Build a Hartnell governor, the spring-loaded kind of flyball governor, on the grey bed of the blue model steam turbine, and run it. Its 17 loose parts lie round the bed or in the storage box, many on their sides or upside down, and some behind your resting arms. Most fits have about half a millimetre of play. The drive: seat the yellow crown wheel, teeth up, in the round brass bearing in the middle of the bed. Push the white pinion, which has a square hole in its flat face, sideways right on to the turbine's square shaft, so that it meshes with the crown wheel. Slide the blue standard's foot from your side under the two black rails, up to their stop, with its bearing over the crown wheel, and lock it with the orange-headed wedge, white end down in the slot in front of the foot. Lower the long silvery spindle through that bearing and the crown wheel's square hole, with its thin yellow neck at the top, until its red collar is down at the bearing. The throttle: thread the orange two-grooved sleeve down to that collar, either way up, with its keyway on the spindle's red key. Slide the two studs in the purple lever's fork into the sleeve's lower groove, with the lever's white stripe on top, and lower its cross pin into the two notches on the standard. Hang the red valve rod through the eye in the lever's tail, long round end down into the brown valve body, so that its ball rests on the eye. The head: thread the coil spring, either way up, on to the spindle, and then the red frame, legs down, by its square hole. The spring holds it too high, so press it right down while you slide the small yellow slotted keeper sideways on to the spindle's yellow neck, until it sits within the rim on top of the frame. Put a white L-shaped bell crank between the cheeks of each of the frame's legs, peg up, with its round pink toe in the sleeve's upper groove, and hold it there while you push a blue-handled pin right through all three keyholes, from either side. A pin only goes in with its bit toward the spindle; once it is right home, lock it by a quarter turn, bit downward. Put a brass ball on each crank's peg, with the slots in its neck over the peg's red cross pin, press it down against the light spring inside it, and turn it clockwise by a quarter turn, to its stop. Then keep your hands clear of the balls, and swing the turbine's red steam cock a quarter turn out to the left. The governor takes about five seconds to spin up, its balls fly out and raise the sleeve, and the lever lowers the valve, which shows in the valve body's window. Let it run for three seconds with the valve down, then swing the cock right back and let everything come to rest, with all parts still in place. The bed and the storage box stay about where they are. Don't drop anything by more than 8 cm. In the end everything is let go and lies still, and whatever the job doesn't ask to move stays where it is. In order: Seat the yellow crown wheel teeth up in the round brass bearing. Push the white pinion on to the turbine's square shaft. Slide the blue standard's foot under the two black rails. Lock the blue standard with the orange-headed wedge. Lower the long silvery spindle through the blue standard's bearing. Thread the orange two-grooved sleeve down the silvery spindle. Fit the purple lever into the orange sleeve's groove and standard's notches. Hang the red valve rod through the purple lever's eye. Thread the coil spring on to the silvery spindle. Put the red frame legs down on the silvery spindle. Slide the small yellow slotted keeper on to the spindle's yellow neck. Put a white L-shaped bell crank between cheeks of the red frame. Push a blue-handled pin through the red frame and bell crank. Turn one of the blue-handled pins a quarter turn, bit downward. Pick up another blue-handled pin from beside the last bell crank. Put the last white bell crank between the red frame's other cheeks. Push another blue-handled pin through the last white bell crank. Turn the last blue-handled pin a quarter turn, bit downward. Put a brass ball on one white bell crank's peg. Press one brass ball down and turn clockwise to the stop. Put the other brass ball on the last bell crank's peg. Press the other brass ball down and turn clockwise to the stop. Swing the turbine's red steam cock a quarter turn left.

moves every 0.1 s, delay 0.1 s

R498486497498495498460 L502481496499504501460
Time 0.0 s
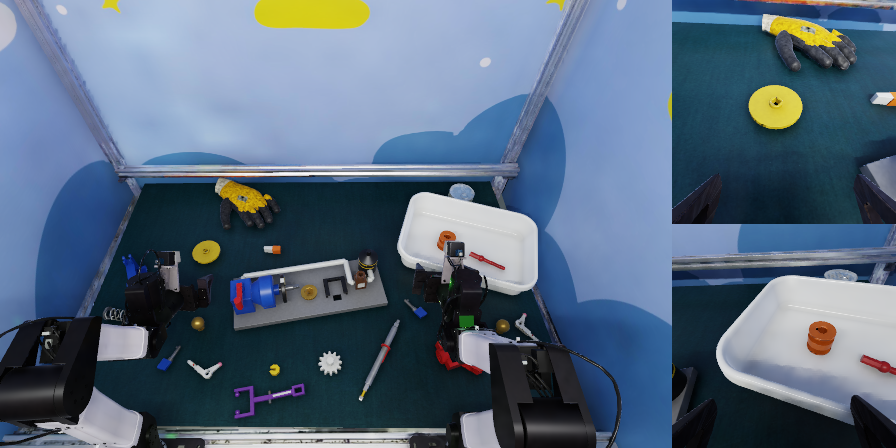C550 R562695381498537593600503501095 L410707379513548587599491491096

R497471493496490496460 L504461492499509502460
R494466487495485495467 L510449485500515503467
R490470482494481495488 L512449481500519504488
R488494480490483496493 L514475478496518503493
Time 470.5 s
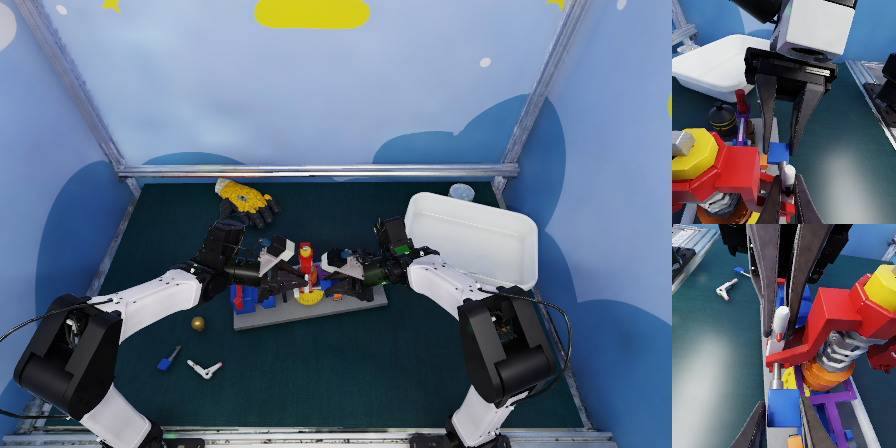C550 R494687362413549502495487599023 L485679360594534504507493400010

R505498502502501498490
R505498502
R505499502
R504499501 L499501502
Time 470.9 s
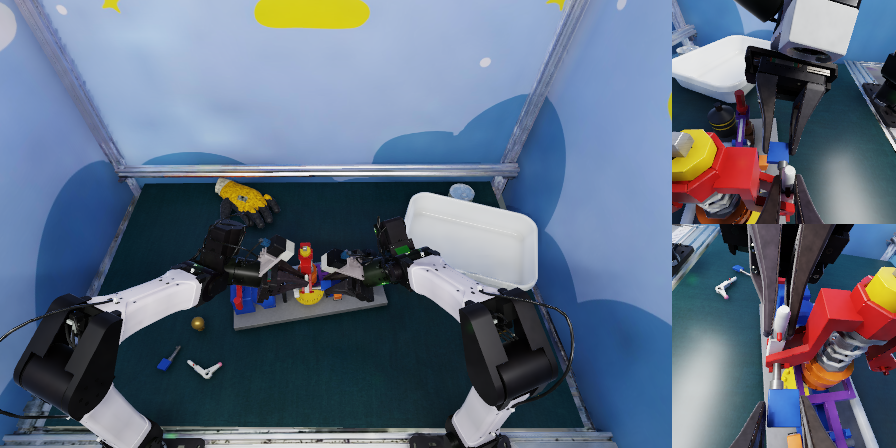C550 R495686361413550503495486599023 L485679359594534504506493400010

R502499501 L499501502
R502500501 L499501502
L499501502
L499501502
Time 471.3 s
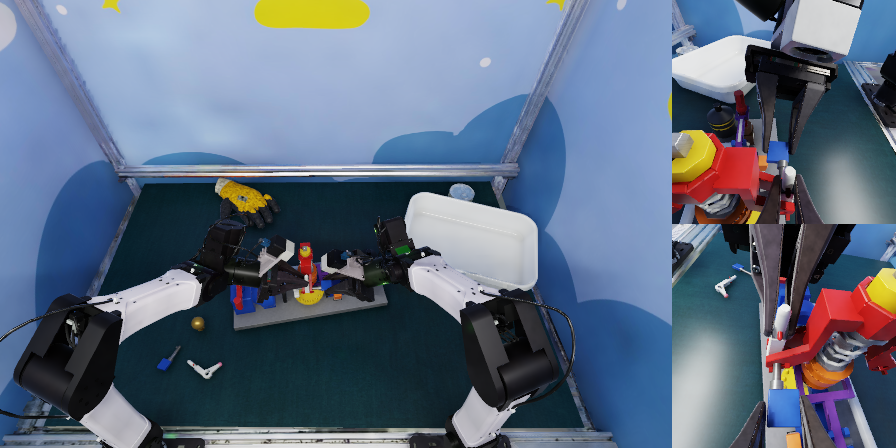C550 R495686361414550503495485599023 L485679359594533503506493400010

L499501502
L499501502
L499501502
L499501502
L499501502
L499501502
L499501502
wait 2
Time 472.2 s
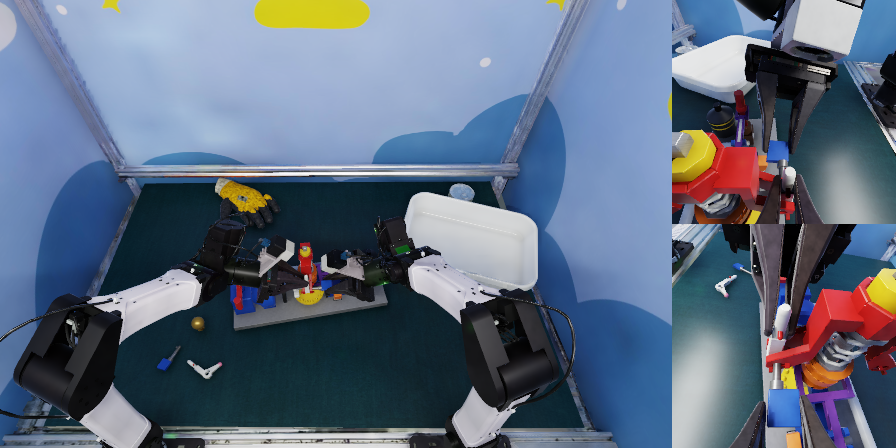C550 R495686361414551503494485599023 L485679359594533503506492400010

hold
R500500501497501500490
R499500501495501500490
R498501501493501500490
R497501501492500500490
R496502501493500501490
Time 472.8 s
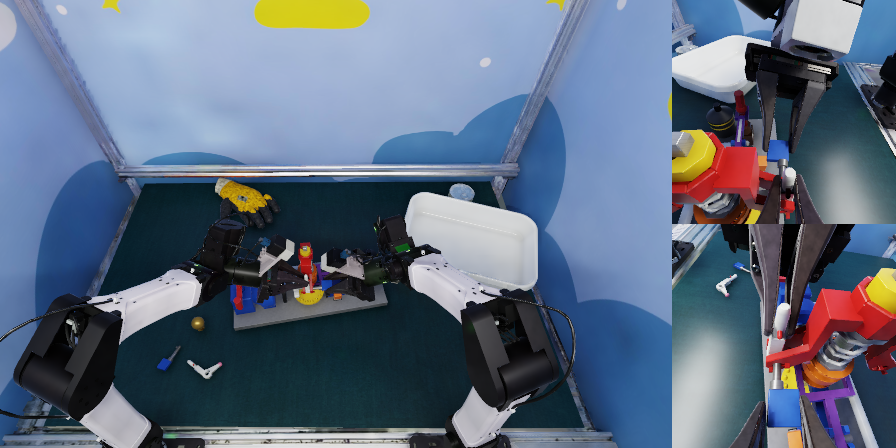C550 R495686361415552502495487599023 L485679359594533503506492401010

R495502501494500501490
R494502501495500502490
R493502501496500502490
R492502501496500503490
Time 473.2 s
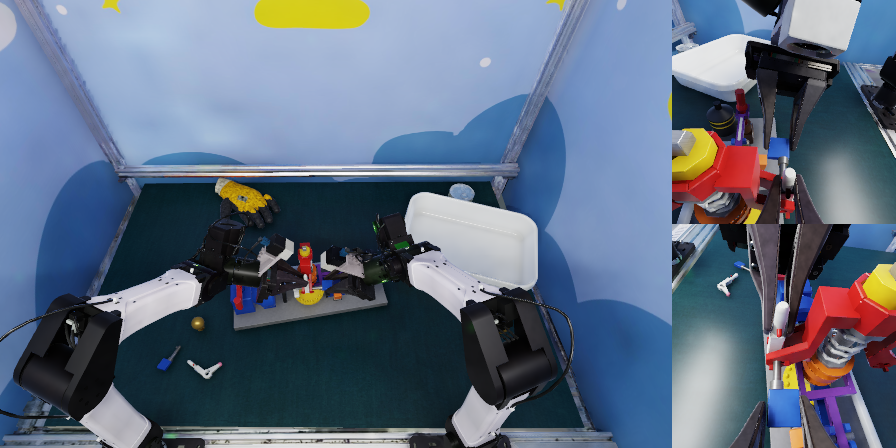C550 R495686361415553501495489599023 L485679359594533503507491401010

R491502501497500503490
R491502501497500503490
R490502501497499503490
R490502501497499503490
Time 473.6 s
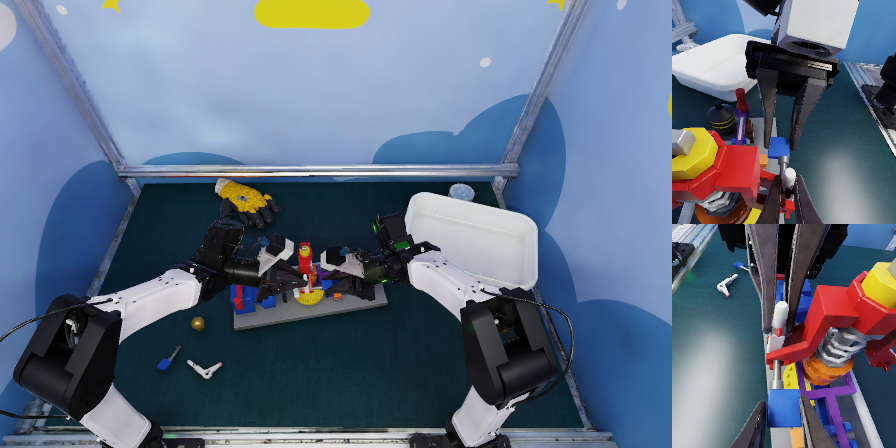C550 R495686361415553502496490599023 L485679359594534504507491401010

R490501501497499503490
R490502501497499503490
R490501501497499503490
R492501501498499503490
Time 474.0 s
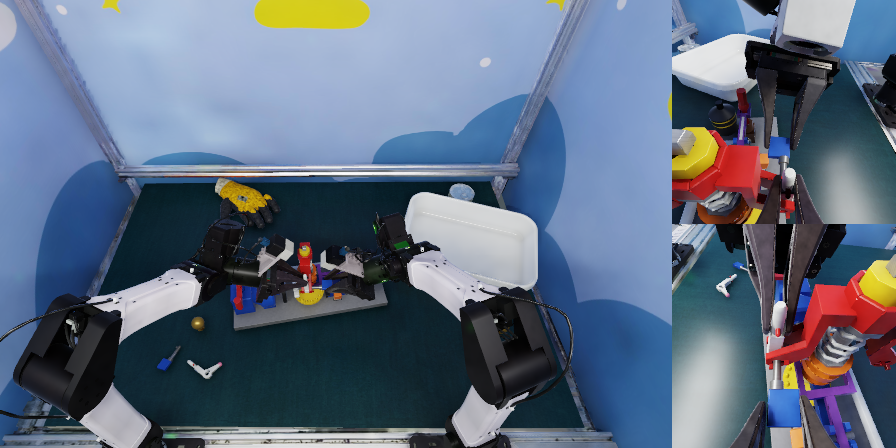C550 R495686362415553502496491600023 L484679360594534505508492401010

R493500500 L502499498
R494500499 L502499497
R496500499 L502499497
R498500499 L502499497
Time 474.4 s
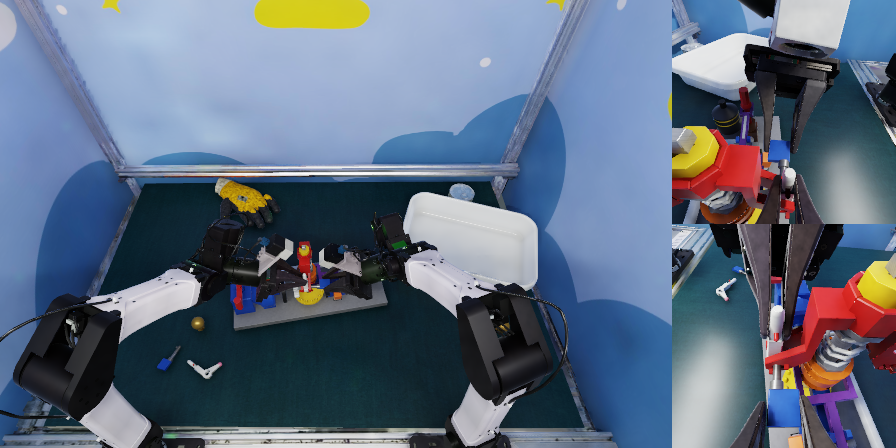C550 R494686362414552501496492600023 L484680360594534505508493401010

R498499499 L502499497
R498499499 L502499498
R499500499 L501499498
hold
hold
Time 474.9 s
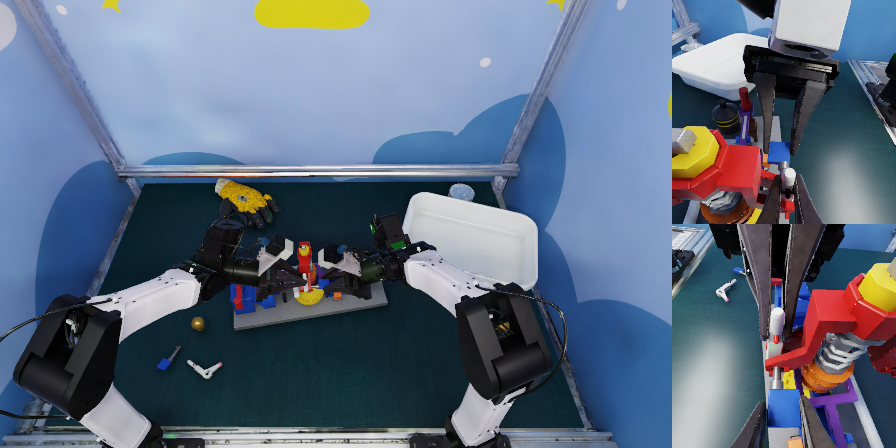C550 R493686362414551501496492600023 L484680360594534505508493401010

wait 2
R500500499
R499500498
R498500498501500500490
R497500498
R497501499
R497501499500501499490
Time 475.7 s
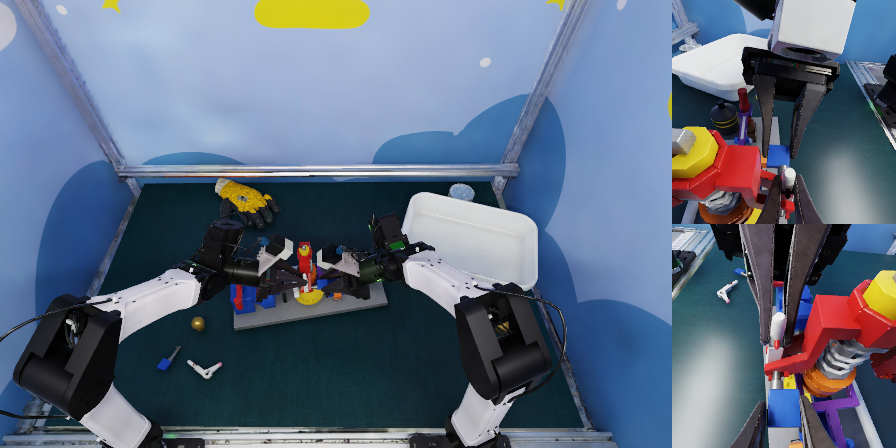C550 R492686362414551500495492600023 L484679360594534505508492401010

R497501499
R497501500
R497501500
R497501500
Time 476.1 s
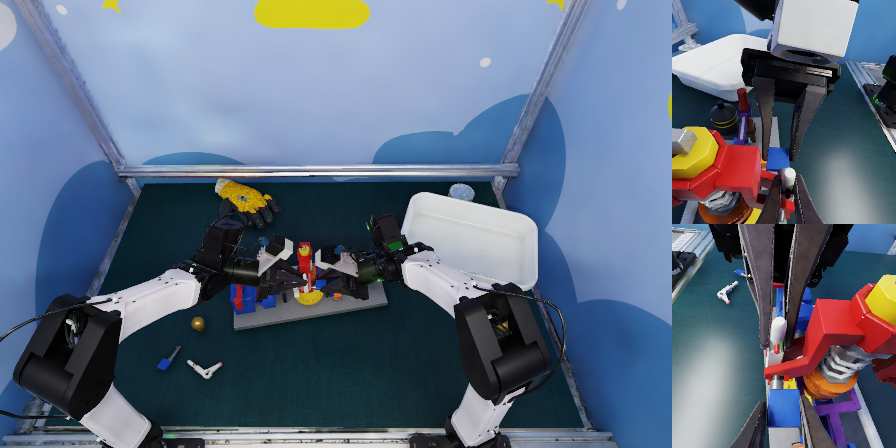C550 R492686362414551500495492600023 L484679360594534504508492401010

R496501500
R496501500
R497501500
R498501500
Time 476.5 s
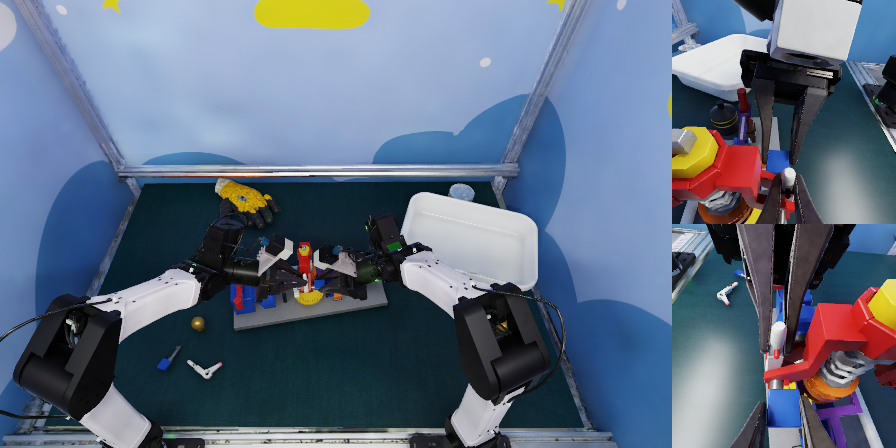C550 R491686362414551500495492600023 L484679360594534504508492401010

hold
hold
hold
hold
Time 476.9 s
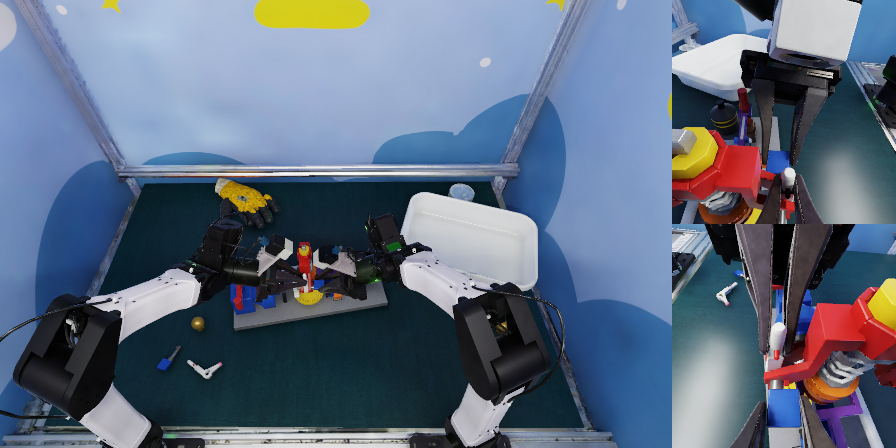C550 R491686362414551500496492600023 L484679360594534505508492401010

hold
hold
hold
hold
R500501499500500500514 L501500499500500500514
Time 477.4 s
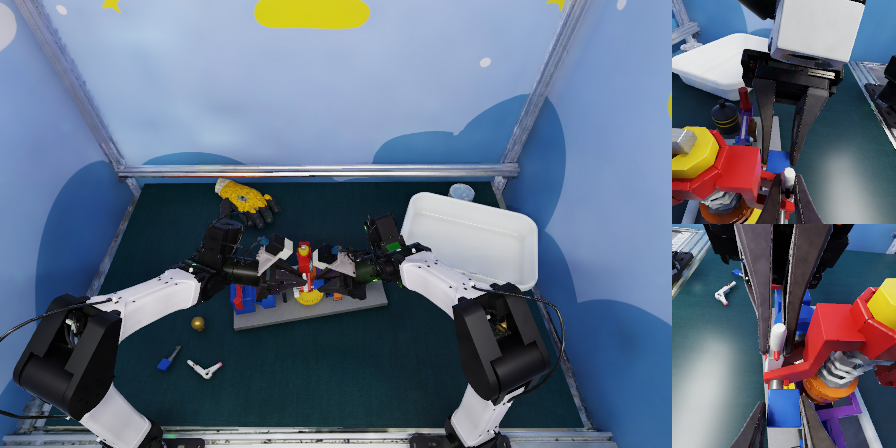C550 R490686362414551501496492600023 L484679360594534505508492401010

R500501499500500500509 L501500499500500500508
R501501499500500500508
R508504501
R509505502498503498500
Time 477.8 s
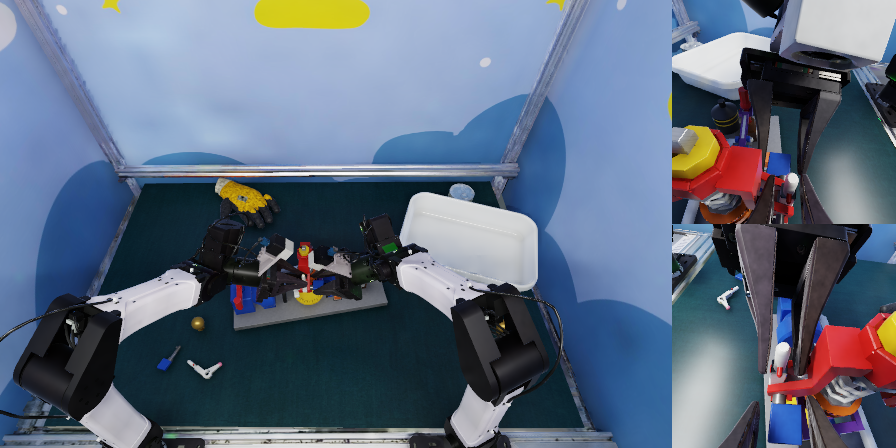C550 R488685361413550500493489599032 L484680360594534505509492401018

R508505500498502498500
R507504500498502498500
R505503500
R503502499
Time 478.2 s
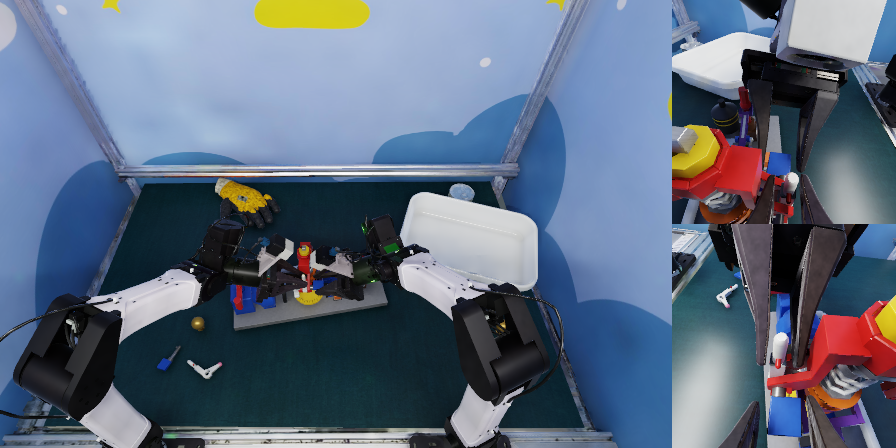C550 R489686361413550500495491599032 L484680360594534505509492401018

R502502499
hold
hold
hold
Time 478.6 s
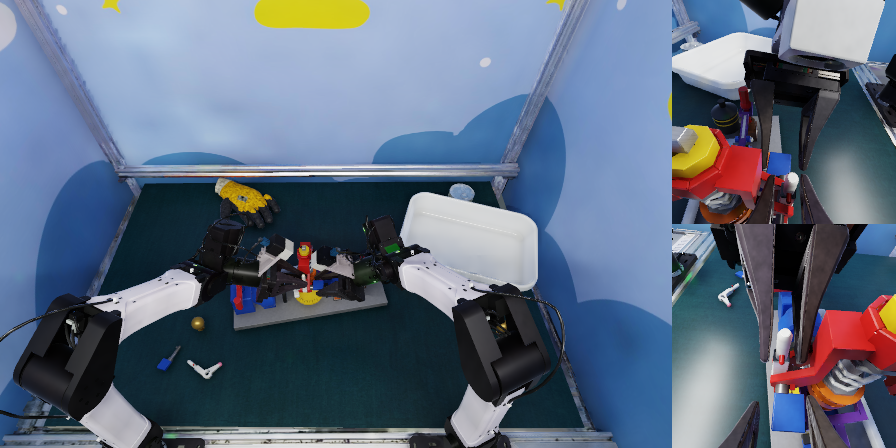C550 R490686361414551500495492600032 L484680360594534505509492401018

hold
hold
L496497500
L492496499
L486494499
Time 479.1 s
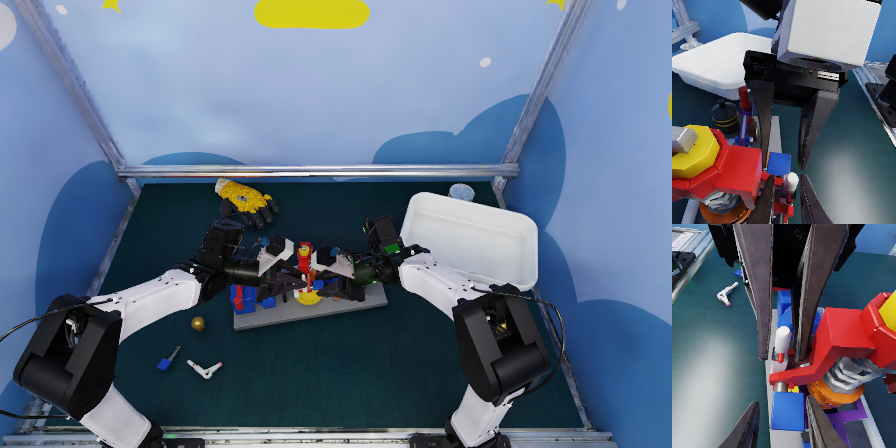C550 R490686361414551500495492600032 L484680360594534505508492401018

L481492498
R500497501 L472488497
R500494500 L466485495
R499493499 L460487496499497504500
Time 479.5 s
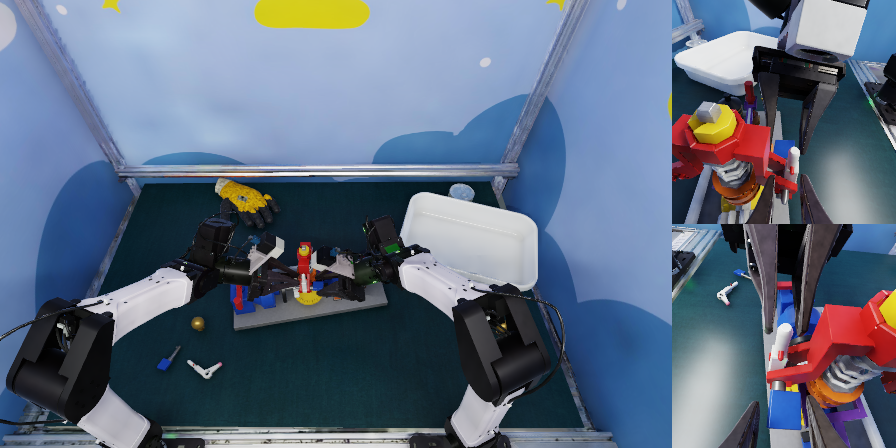C550 R490687361414551500495492600032 L478679361594535506510491401018

R498491499 L457489497496493508500
R497492498 L458491497494490511500
R495494496 L459494497493487513500
R495495497 L460500495492485515500
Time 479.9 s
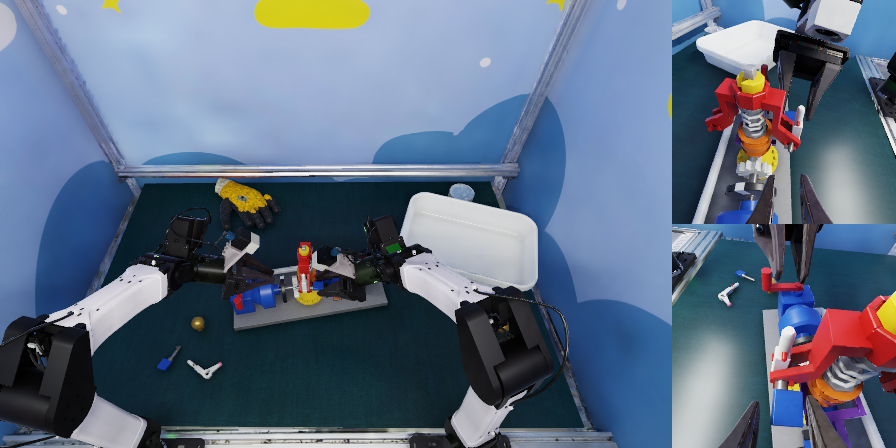C550 R490685360414551501496491600032 L465676360590541513519487403018

R496497498 L461503494491484517500
R496502498 L460504493491484518500
R496506498 L459505491490483518500
R496508499 L458506489490483518500
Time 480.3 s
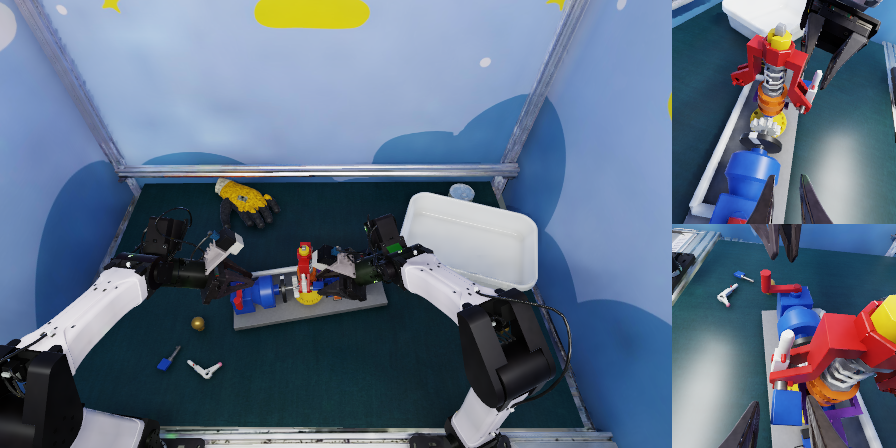C550 R491685360414552501496491600032 L454678359581555522537483409018

R496509501 L457507486489483518500
R495509500 L457509484489483518500
R494511499 L457511482488483518500
R495511497 L457512479487483517500
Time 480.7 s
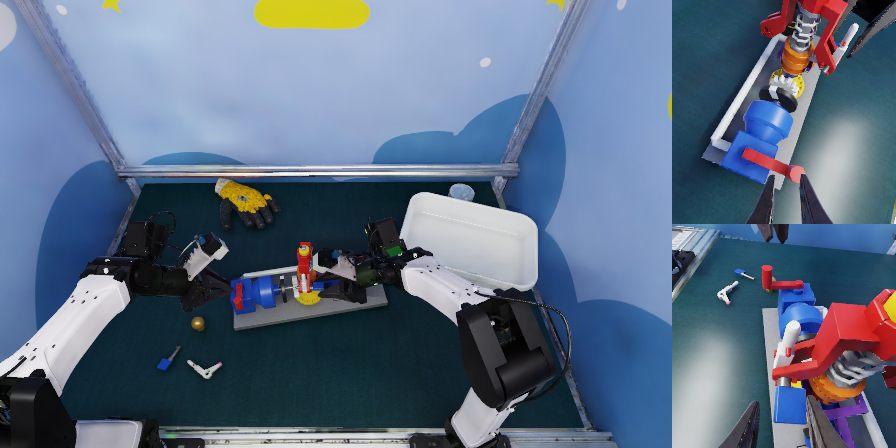C550 R491687360414551501496491600032 L442680355567569529554482418018

R494510496 L456515477486483517500
R494508494 L456518473485483517500
R494505493 L456520470485483518500
R494503494 L457522467484484518500
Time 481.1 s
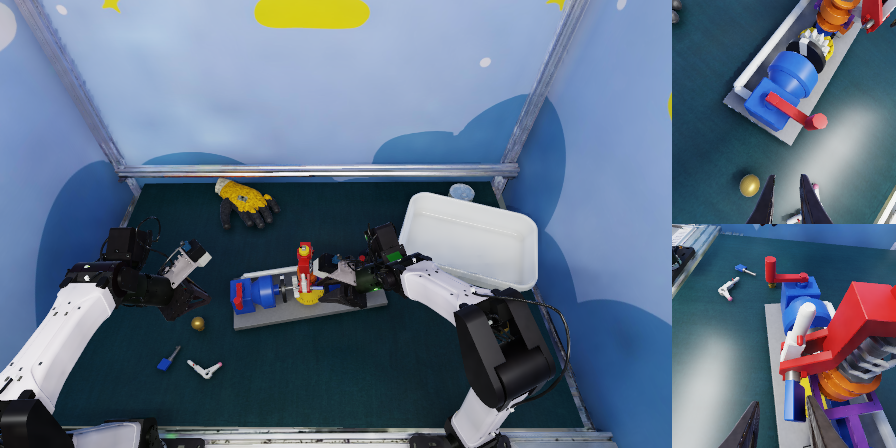C550 R491690358415552501496492600032 L430684350550581531569484429018

R494499496 L457522466484484518500
R494497498 L468516473487488513500
R494496499 L469517471487489513500
R494497499 L468517470487488514500
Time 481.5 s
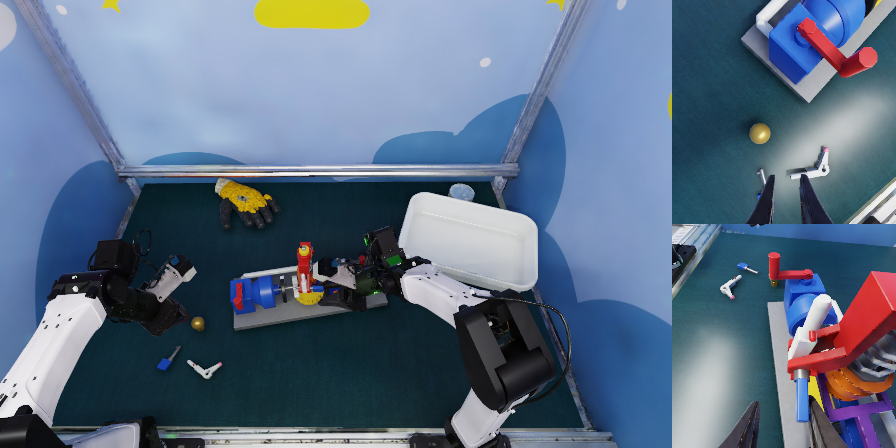C550 R491690357415552501496492600032 L419689342534590526580487441018

R494498499 L473514473488490511500
R494498499 L472514471488490512500
R495498499 L471516468487489513500
R497499500 L474515470488490512500
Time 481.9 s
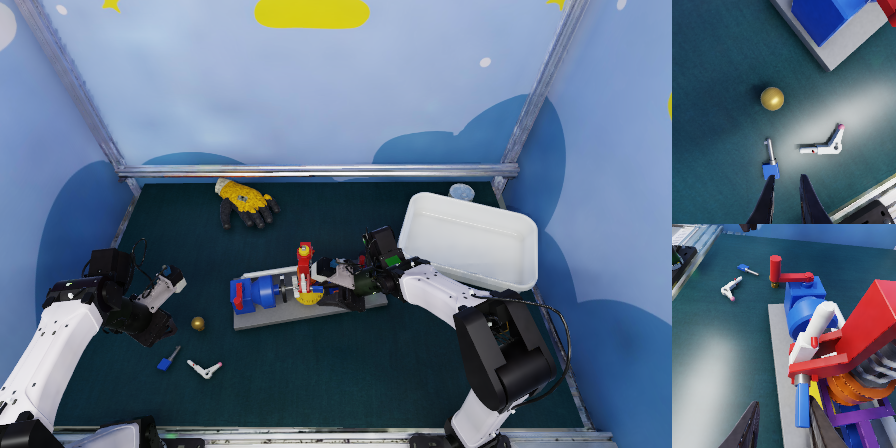C550 R490690357414552501496492600032 L412694336522595520586491450018

L477517472489491511500
L481517476490493509500
L482519477491493508500
L484515482493494507500
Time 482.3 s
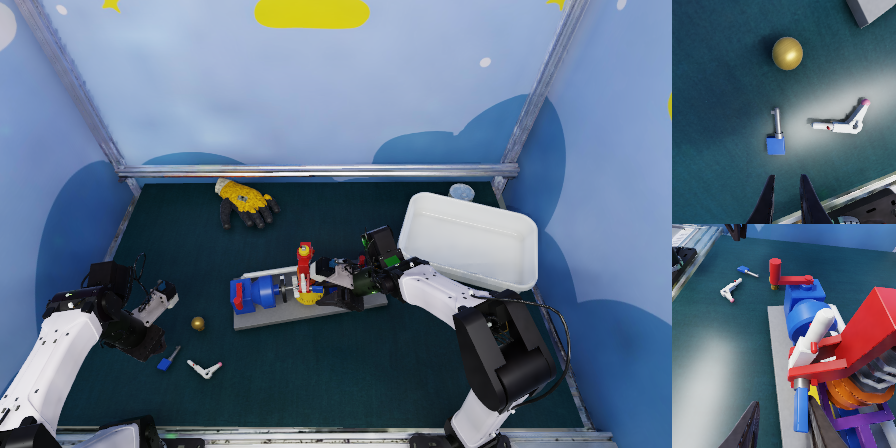C550 R489690357414551501496491600032 L406699329512599512590494458018

L486512486495495507500
L489506491497497505500
L492506494497498504500
L494506496498498503500
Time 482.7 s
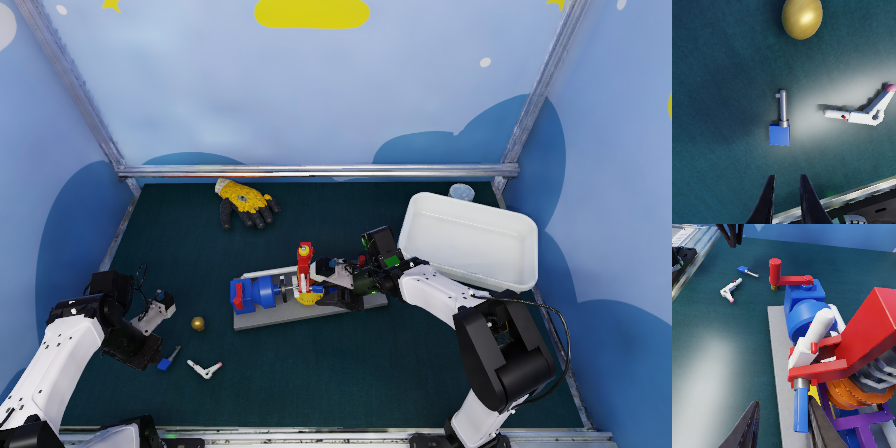C550 R489690357414551501496491600032 L404703326507599509592497461018

L496508495498498502500
L497509495498499502500
L497509496498499502500
L497508497
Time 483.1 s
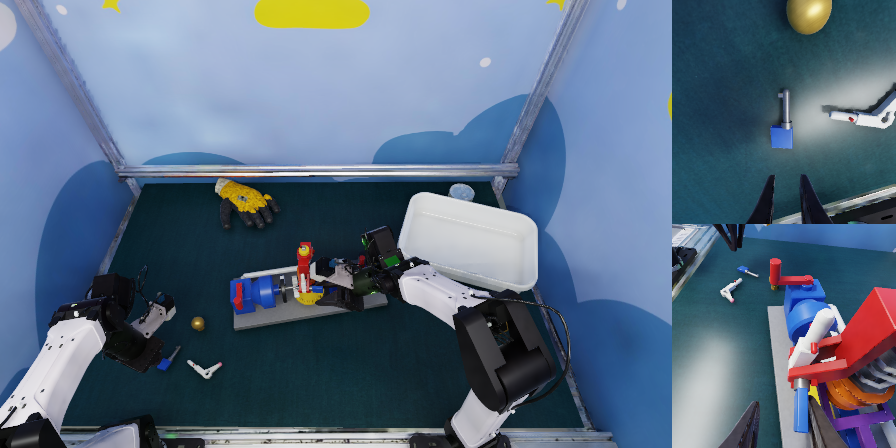C550 R489690357414551501496491600032 L403706325506599509592497462018

L497505497
L497503497497499501500
L497502496497499501500
L497502495497499501500
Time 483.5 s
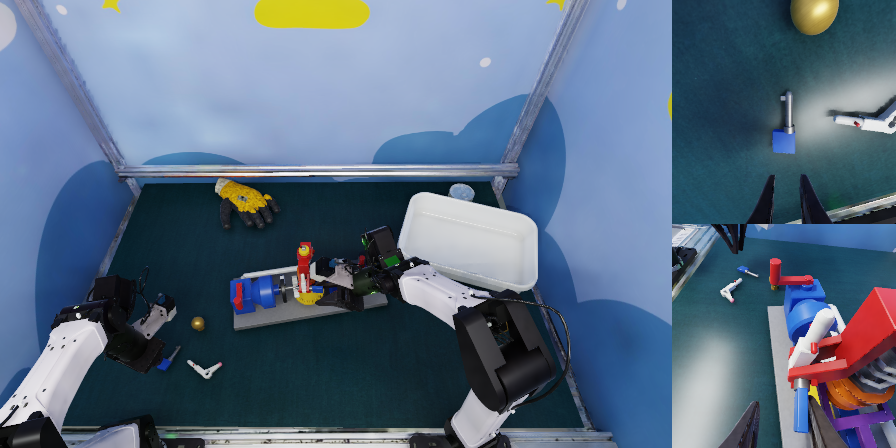C550 R489690357414551501496491600032 L403707326506599510592498462018

L498501495497499501500
L498501494497499501500
L498501495497499501500
L499501495
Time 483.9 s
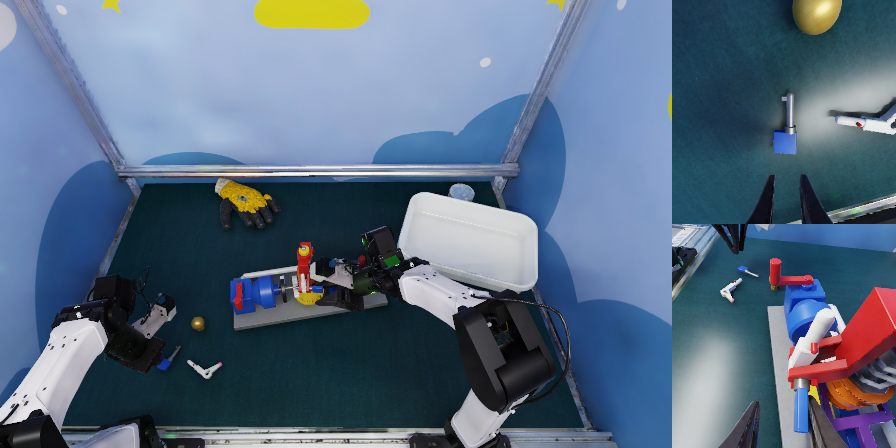C550 R489690357414551501496491600032 L403707326505599509593499462018

L499500496
L500500497
hold
hold
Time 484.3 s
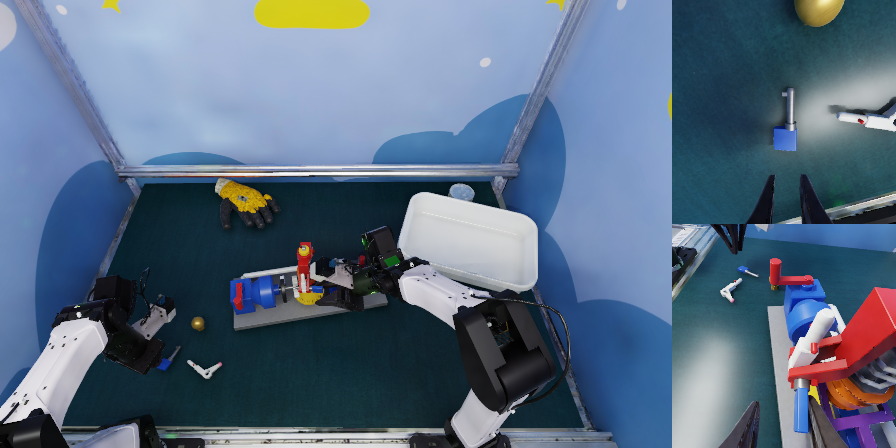C550 R489690357414551501496491600032 L402708325505600508593499463018

hold
hold
hold
L500504502501500500527
L499508503502500499527
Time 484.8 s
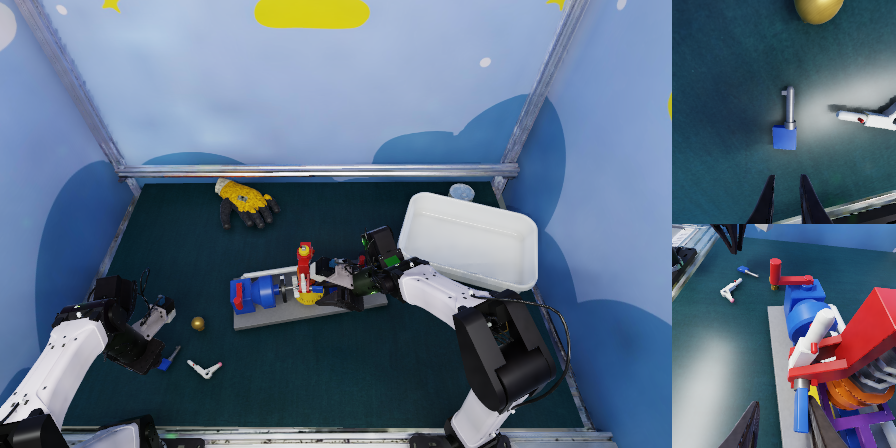C550 R489690357414551501496491600032 L402708325505600507593498463024

L499513503503499499515
L500514505504499499500
L501514507504500499500
L501514509504500499500
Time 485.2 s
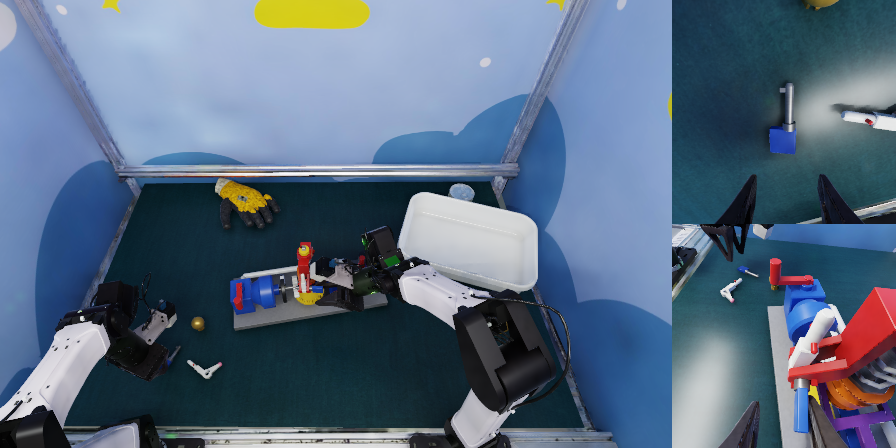C550 R489690357414551501496491600032 L402711324505600507593498464045

L501510509504500499500
L502509508504500499500
L502508508504500499500
L502509507503500498500
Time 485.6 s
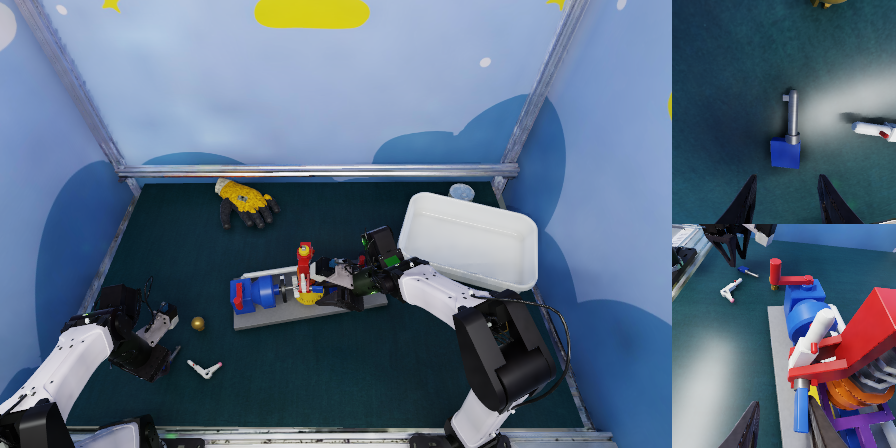C550 R489690357414551501496491600032 L402715324505600508593499464045

L502509507
L502509507503501498500
L503509507503501499500
L503508506503501499500
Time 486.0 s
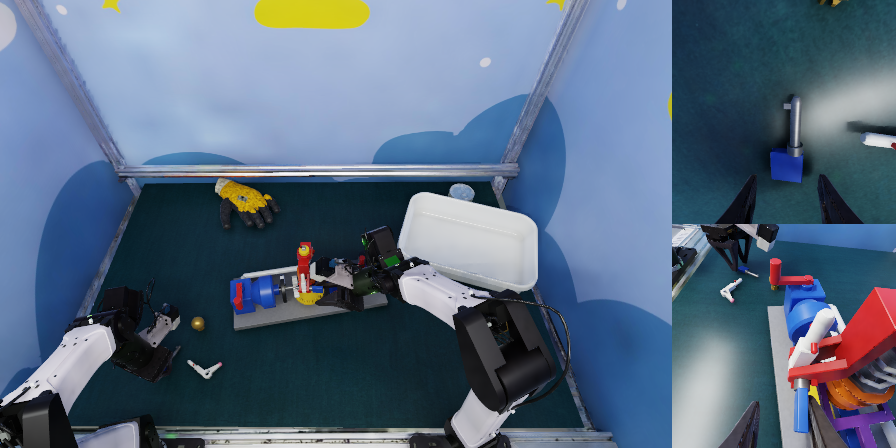C550 R489690357414551501496491600032 L402718325505600508593498464045

L502505506
L502502505
L502501505
L503501503
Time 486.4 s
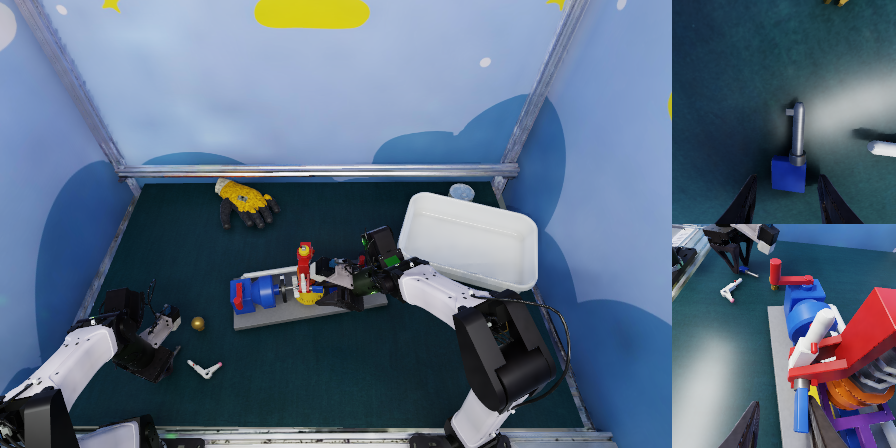C550 R489690357414551501496491600032 L402719325505599509593499464045

L503501503
L503501502
L502500502
L501500502
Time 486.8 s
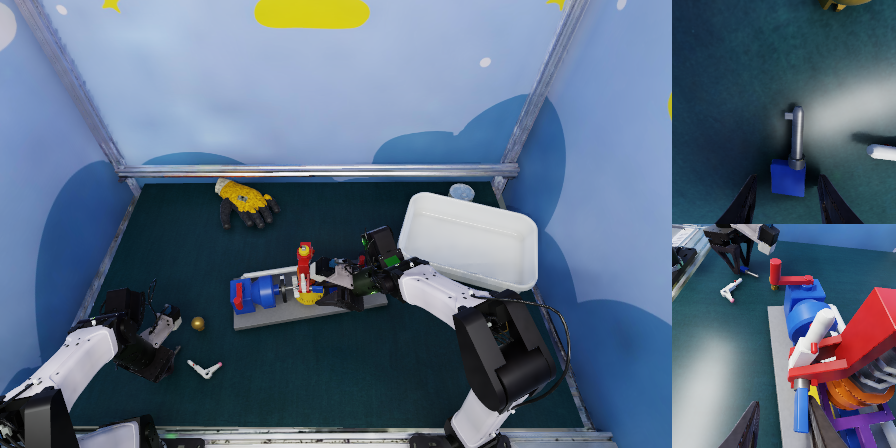C550 R489690357414551501496491600032 L402719326505599510593499464045

hold
hold
hold
hold
L500500499499500500460
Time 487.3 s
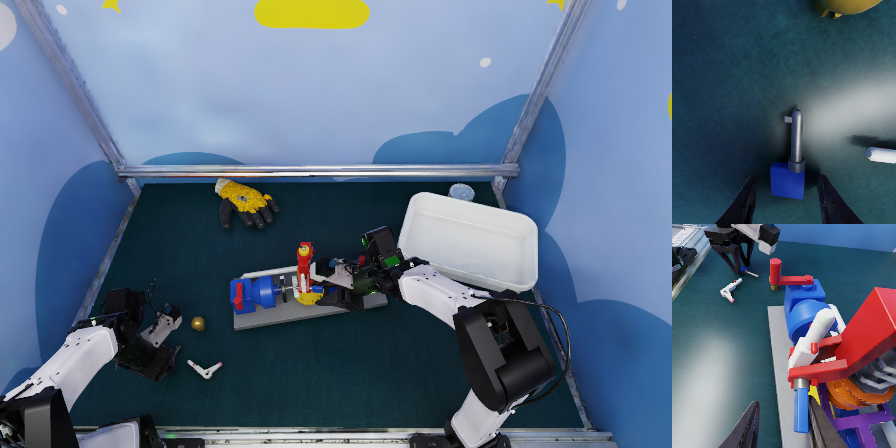C550 R489690357414551501496491600032 L403719326506599511593498464045

L500500499499500500460
L500500499499500500476
L500500499500500500478
L500500499500500500478
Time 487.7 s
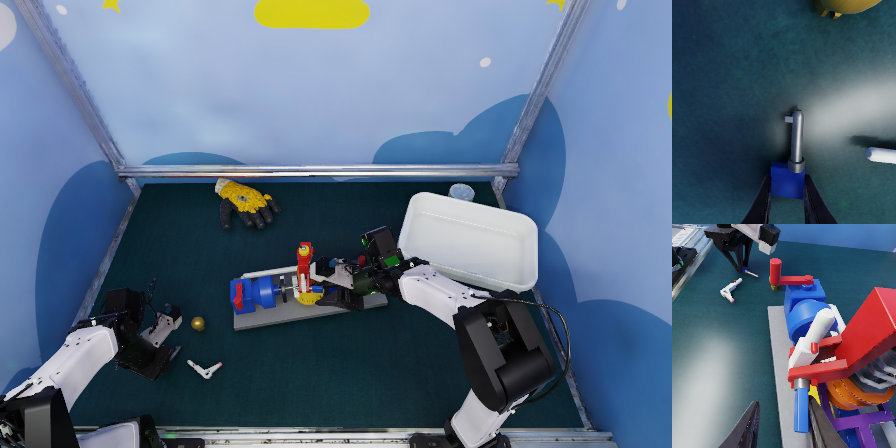C550 R489690357414551501496491600032 L403719326506599511593498464023

L500500499500500500478
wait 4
R502499502 L503485501499498500490
R504498504 L506470503499496499490
R505497505 L508459506499495499490
R507495505 L512454508499491500490
R509493505 L519457502497487499490
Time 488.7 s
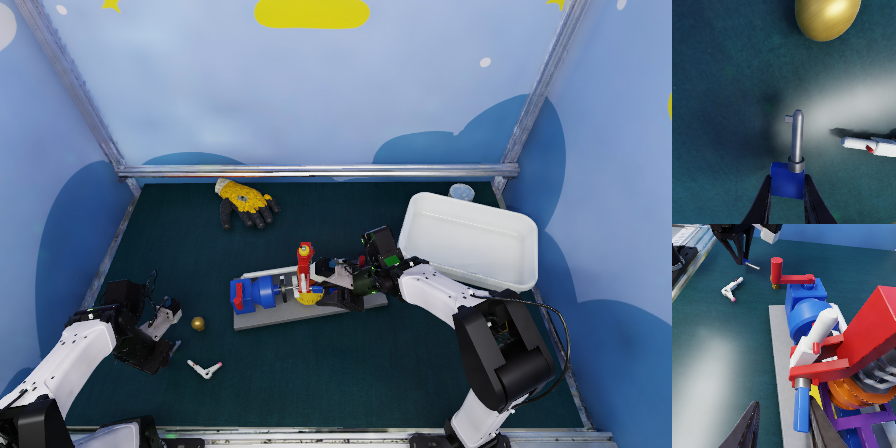C550 R490690357414552500495491600032 L405712328506599510594498466023

R510492504 L521462497495485499490
R513488503 L522463494494481500490
R516484501 L524463493494478501490
R516482501 L521469494495479501490
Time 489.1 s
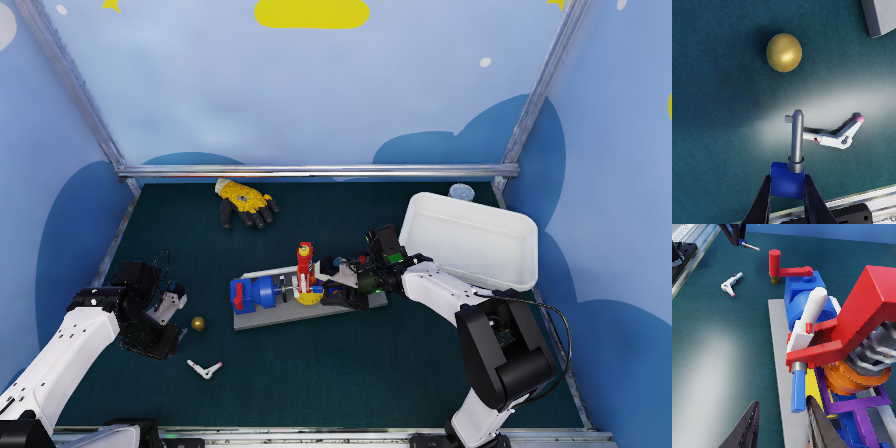C550 R493690358415553500496493600032 L413700329508599508597494475023

R516480487500503500500 L522472493495476502490
R516479472498507497500 L524474493494473503490
R513481472498507496500 L519480495496478503490
R516490475496512493500 L522483497497476504490
